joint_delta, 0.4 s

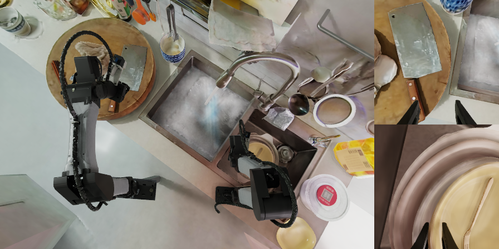R joints 9 91 14 -5 21 20, 184 -261 -62, 20 -32 -92, -25 -93 27, 18. L joints 11 93 86 -58 15 28, 385 261 210, 46 -17 -87, -35 -94 0, 46. Camera 101 -3 952, 20 1 -98, 7 -100 0

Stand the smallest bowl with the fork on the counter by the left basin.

R498501498501500497498 L500500500500500500501
